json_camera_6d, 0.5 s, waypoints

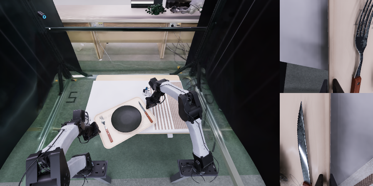R 58 109 939, -42 69 59, 78 -7 62, 10. L -266 253 814, 31 36 88, 79 -62 -3, 9. Camera 825, 1 -64 -77
{"right": {"position": [0.058, 0.109, 0.939], "rotation": [-0.472, -0.719, 0.511, 0.778, -0.066, 0.625], "gripper": 0.010}, "left": {"position": [-0.266, 0.253, 0.814], "rotation": [-0.534, -0.698, 0.477, 0.786, -0.618, -0.026], "gripper": 0.009}}

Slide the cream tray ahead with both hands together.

{"right": {"position": [0.089, 0.096, 0.952], "rotation": [-0.304, -0.770, 0.562, 0.848, 0.050, 0.527], "gripper": 0.000}, "left": {"position": [-0.264, 0.192, 0.866], "rotation": [-0.374, -0.760, 0.531, 0.857, -0.502, -0.115], "gripper": 0.000}}
